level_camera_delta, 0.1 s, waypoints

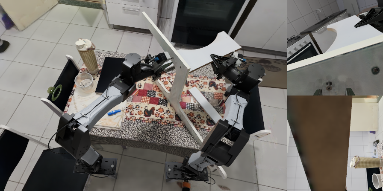R 307 578 520, -62 -3 78, -4 100 1, 14. L 111 567 489, 87 4 49, 44 36 -82, 26. Camera 925, 1 87 49, 100 -1 0

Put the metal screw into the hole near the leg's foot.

R500500500500500500494 L496502506498497499501
